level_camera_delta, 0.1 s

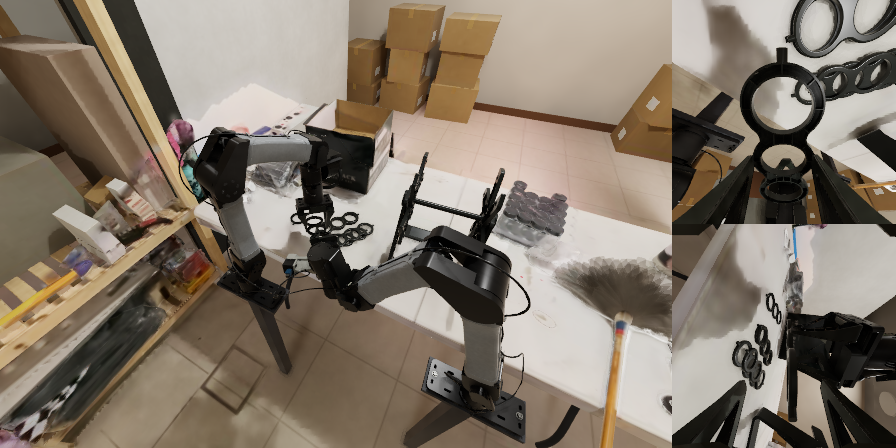R -40 582 502, -21 28 94, -9 -96 26, 79. L -61 584 575, 5 96 -26, 97 1 23, 59. Camera 706, 0 71 71, 100 0 0

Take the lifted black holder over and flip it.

R500500500500500500495 L499499500500500500489
